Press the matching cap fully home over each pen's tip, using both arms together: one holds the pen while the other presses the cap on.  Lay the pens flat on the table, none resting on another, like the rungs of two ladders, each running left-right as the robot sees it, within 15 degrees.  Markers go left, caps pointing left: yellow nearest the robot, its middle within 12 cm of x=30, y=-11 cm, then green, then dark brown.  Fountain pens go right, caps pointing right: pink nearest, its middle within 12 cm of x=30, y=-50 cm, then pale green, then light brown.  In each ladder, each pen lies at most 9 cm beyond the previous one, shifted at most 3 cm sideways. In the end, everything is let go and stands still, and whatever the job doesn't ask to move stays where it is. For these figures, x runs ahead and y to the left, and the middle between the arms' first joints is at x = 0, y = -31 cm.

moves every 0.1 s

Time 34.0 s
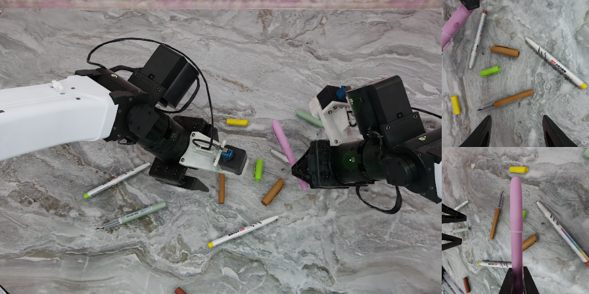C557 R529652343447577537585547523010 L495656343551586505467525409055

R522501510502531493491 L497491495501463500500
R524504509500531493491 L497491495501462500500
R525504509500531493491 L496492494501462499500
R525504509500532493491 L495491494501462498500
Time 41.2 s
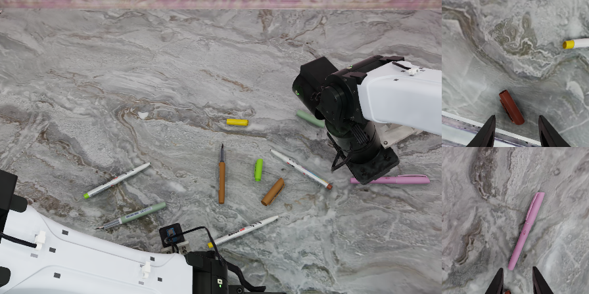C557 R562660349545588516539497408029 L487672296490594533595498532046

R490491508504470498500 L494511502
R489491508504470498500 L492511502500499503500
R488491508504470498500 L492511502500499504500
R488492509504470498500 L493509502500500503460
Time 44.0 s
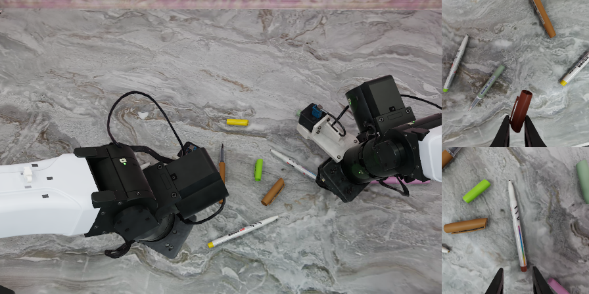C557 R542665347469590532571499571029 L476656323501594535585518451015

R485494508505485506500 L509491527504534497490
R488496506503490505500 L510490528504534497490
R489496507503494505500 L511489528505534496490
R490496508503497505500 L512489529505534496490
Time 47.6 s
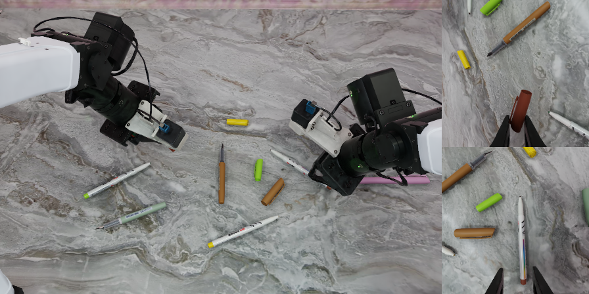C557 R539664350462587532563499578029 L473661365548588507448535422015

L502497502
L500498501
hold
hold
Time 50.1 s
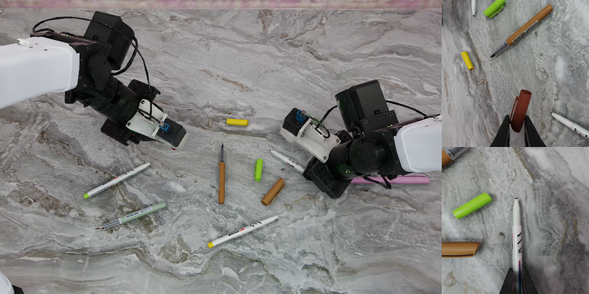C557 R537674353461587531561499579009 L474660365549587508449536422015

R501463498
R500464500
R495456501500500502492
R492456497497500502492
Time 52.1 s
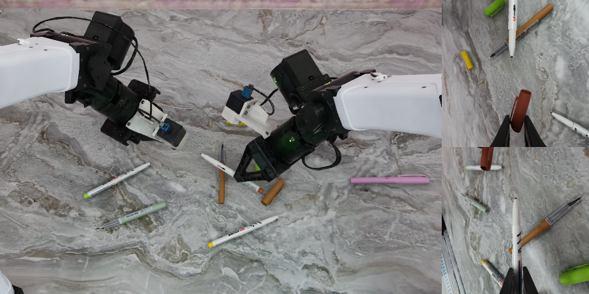C557 R505663346434575491553554565009 L474660365548587508449536422015

R482486503496500508492
R482486504496500507492
R482487504496500506492
R484487503497500506492
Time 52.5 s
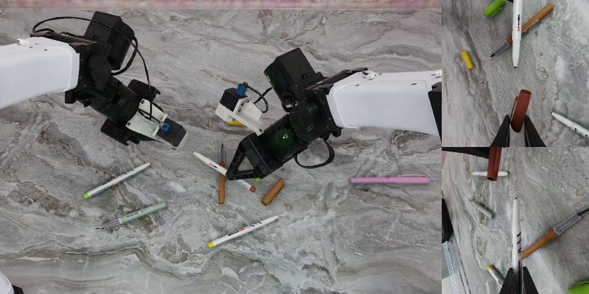C557 R502663346431572489551558564009 L474660365548587508449536422015

R486488503498500505492
R488488504498500504492
R489488505499500504492
R491488504499500504492
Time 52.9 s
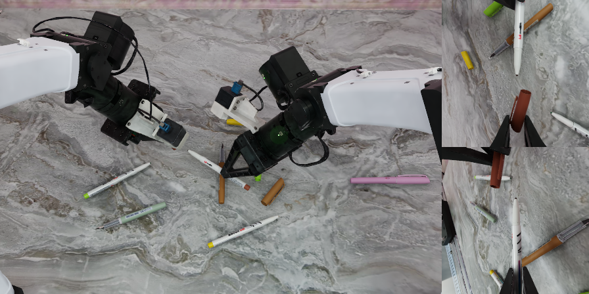C557 R500662347431571488550559563009 L474660365548587508449536422015

R493489502499500503492
R494489501499500503492
R494489501499500503492
R494489502499500503492
R495491501
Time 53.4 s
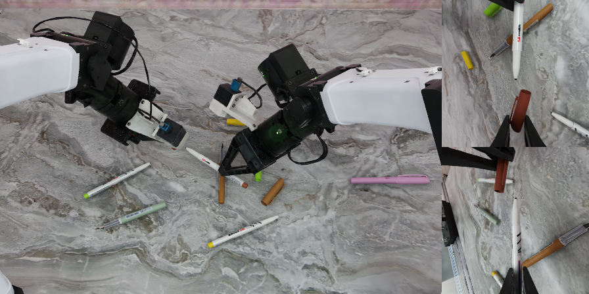C557 R499661348429570488549560563009 L474660365548587508449536422015

R497494500
R499497498
R500498498
hold
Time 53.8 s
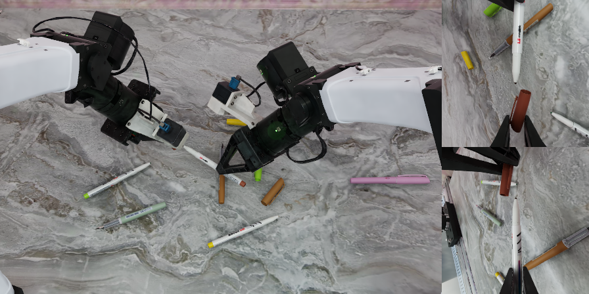C557 R498660348429569487548562562009 L474660365548587508449536422015

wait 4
R500498501
hold
R500498501
hold
hold
L500500501500498500490
L500501502500495500490
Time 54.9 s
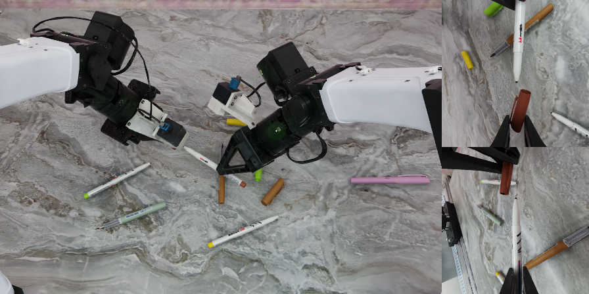C557 R498660347429569487549562562009 L474660365548587509450536421015

L501502502500493500490
L501502503500490500490
L502500504501488500490
L502498506502488500490
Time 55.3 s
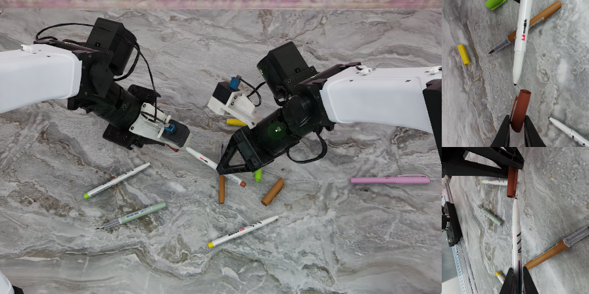C557 R498660347429569487548562562009 L474662365547588511457534416015

L502497507502488500490
L502495508503490500490
L502495507503492500490
L502494505503495499490
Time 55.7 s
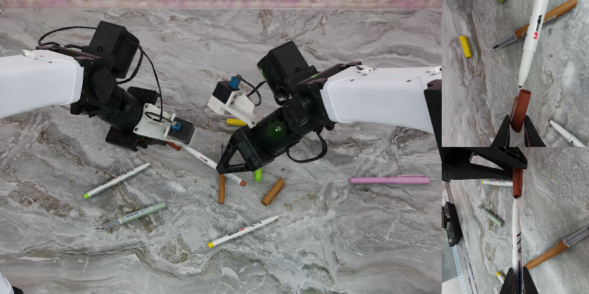C557 R498659348428569487548562562009 L474663365545588515464533413015

L502494505503497499490
L502494504
L502494503
L502495502
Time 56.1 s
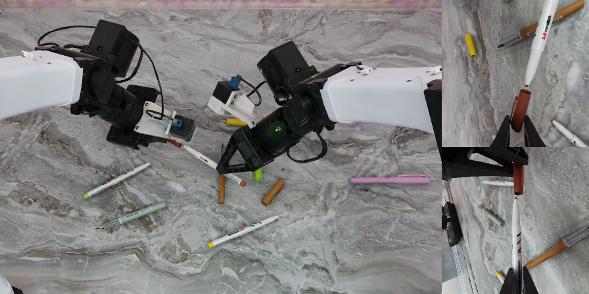C557 R498659347429569487548562562009 L474662366545587518466535413015

L501497501
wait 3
L501501499499501500490
L503501498499502500490
L506501496
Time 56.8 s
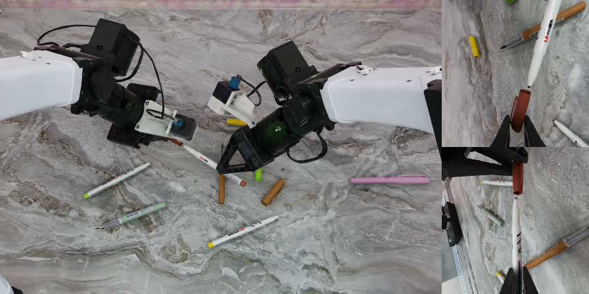C557 R498659347429569487548562562009 L475661366546587518466536413015

L508501495499503500490
L510501493499504500490
L512500492499505500490
R498499501 L515500490500503500490
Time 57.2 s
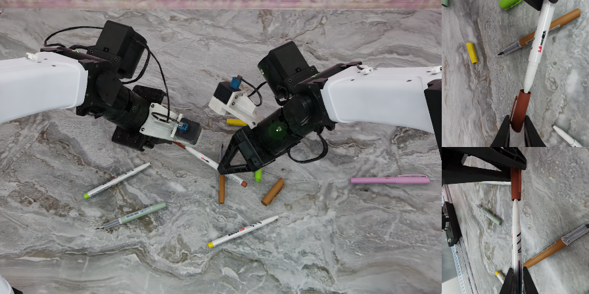C557 R499660347429570487549561562009 L477662365546587517464536414015

R497499502502499502492 L515500488500501501490
R496497504503499503492 L516499487500500500490
R494495506504499503492 L517499485499501499490
R491491510506499505492 L518499483497503497490
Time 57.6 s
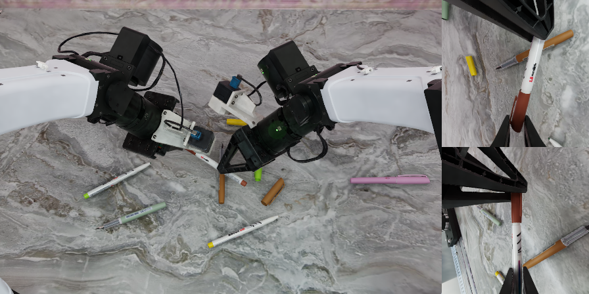C557 R499660348429569488549561562009 L482661361545587518463537414015

R488488514509499507492 L517500482495505495490
R484483519511499509492 L522498478493508493490
R480478524514499511492 L526498472491510491490
R477473528517499513492 L531496467489511489490
R473468533520499515492 L535495461487513487490
R470463537523499517492 L539494456485515485490
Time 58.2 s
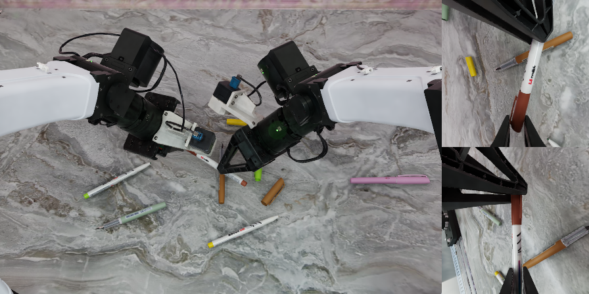C557 R499660348429569488549561563009 L482661361545587518463537414015

R467458541526498519492 L543492451483516483490
R467458541526498519492 L542493451483516483490
R467458540525498519492 L542493452483516483490
R471463536522499517492 L537494458485514485490
R474469532519499515492 L532495464487512487490
R478474527516499513492 L528496469489511489490
R481479523514499511492 L524498475491509491490
R485484518511499508492 L519499480493507493490
R488488514508500507492 L515500485494505495490
R488488514508500507492 L515500485495505495490
R491491510506500505492 L511500489496504496490
R493493507504500504492 L508501492497503497490
R494495505503500503492 L506501494498502498490
R495496504502500503492 L505501495498502499490
R496497503502500502492 L503501497
R497498502501500502492 L501501499499501500490
R498499501500500501492 L499501501
R499500499 L497501503500500501490
L497501503
L498501502
L499501502
L499501501
L499501501
L499501501
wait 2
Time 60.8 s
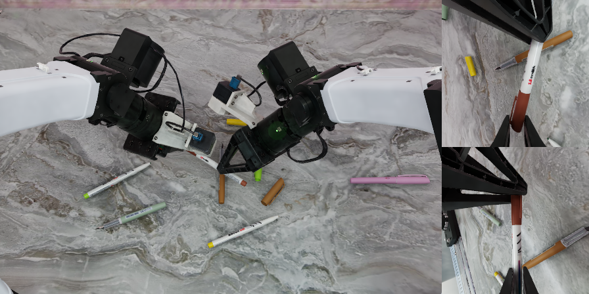C557 R499660348429569488548561563009 L482661361544588518463537415015

hold
hold
hold
hold
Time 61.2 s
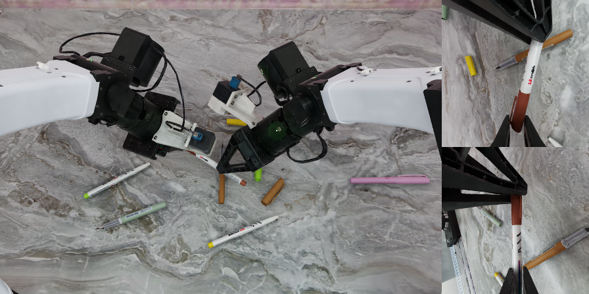C557 R498660348428569488548561563009 L482661361544588518463537415015

hold
R501500499499500499522
R502500500500500499522
R504497500500500499518 L499500500
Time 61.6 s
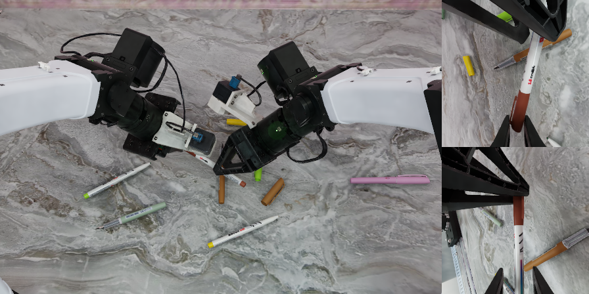C557 R498659348428568488548561563030 L482662361544588518462536415015

R507496501 L498498501
R516489503501497498500 L490489505500498500490
R525485504501494496500 L483480508498496500490
R527486506503488494500 L474475513496492501490
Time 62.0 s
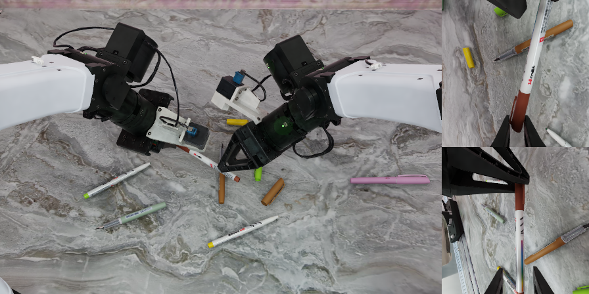C557 R501656349428569487546560566030 L478660364542589518465534413015

R524489506505482493500 L468474515494490501490
R517497498503483493500 L476482506494492501490
R516510493501482491500 L473491504492492501490
R517521490499482489500 L470499503491492501490
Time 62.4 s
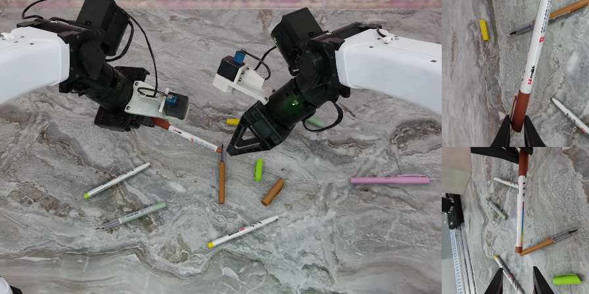C557 R503649351431571483535553577030 L468654369538591518474530408015

R516522494500483489500 L470500506491492501490
R516519497502483489500 L466500510492491500490
R517518498503482489500 L466499510491492500490
R517518498503483489500 L471499508492493499490
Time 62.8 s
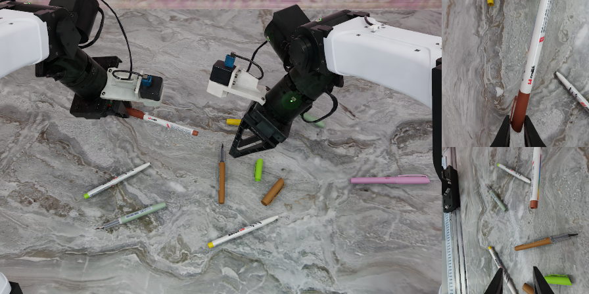C557 R504651352437574476523547585030 L456654375534593516484522404015

R518519497503482489525 L469499508491492499490
R519519496503481488525 L469499507491492498490
R519518497502482489513 L472499506491492498490
R519519497503482489500 L470501507491492498490
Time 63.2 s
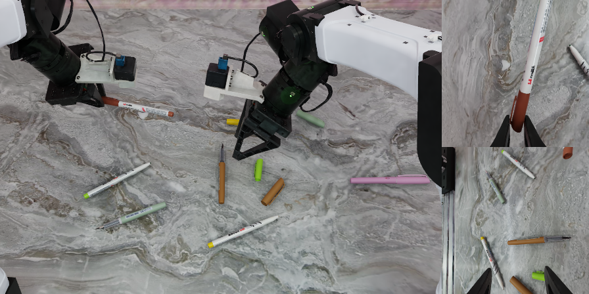C557 R505651353443578473510539592055 L444654381532594513495516401015

R520520496503481489500 L469502507490491498490
R520519495502483489500 L473503506491492498490
R519519496502483489500 L473510506491492497490
R519519495502482489500 L474516504491492497490
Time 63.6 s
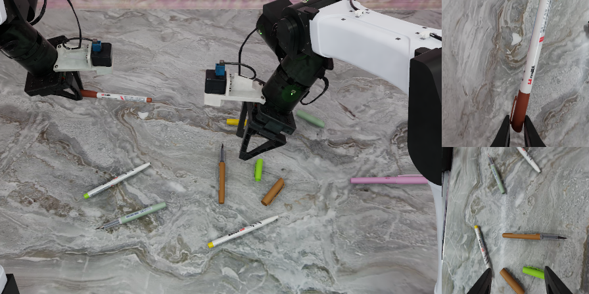C557 R507653354449581471497531595055 L433657386530595510505509401015

R519520495502482489500 L473522506491492497490
R517519494500486490500 L482516502493494497490
R518519493500484490500 L483516504493493497490
R519519495502481490500 L481517505492491496490
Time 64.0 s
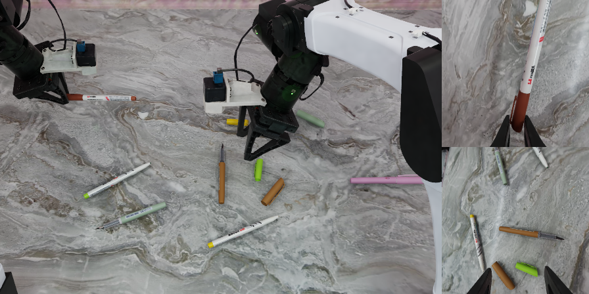C557 R508654355454584470484525596055 L425663389530595507513503401014

R518518495501483490500 L485515506493492496490
R519520495502481490500 L487517501492491496490
R520520494503478490500 L493515497493493496490
R521521495505475491500 L500513498495495497490
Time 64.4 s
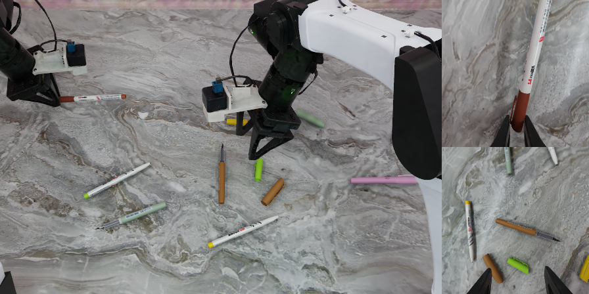C557 R509656356460587471468516593055 L419669392531595504520498402014

R522522496505474491500 L502513497496496497490
R523522496505473492500 L504511497497497497490
R523522497505473493500 L504509497498497497490
R523521496505472493500 L504507496498498497490
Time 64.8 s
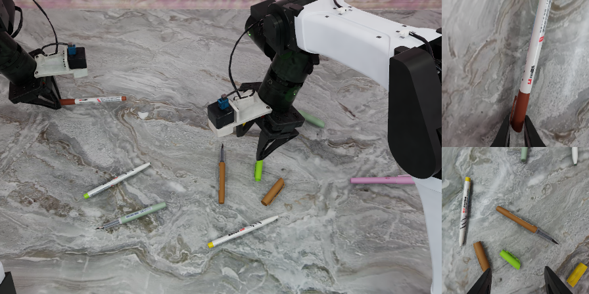C557 R511658357466590472447506584055 L419672392531595504521497402014

R522521497505472494500 L504506495498498497490
R521521497505472494500 L505506493497498497490
R521521497505472495500 L505506492496498497490
R519520496503477495500 L505506491496498497490
